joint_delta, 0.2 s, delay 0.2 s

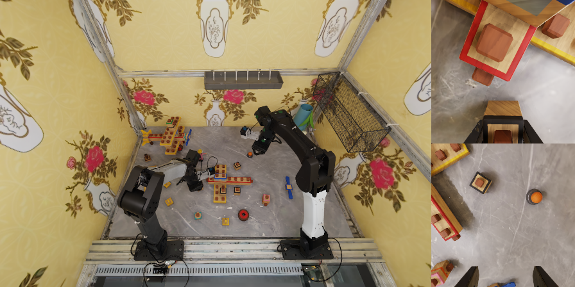R joints 19 120 120 -79 -5 -40, 412 -144 180, 14 13 -98, 86 -50 5, 47. L joints -22 99 55 -35 11 45, 291 159 32, 10 -23 -97, -92 -39 0, 30. Camera -141 58 882, 65 1 -76, 0 -100 -2

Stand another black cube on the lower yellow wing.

R465473502465475509499 L501468549422502501470
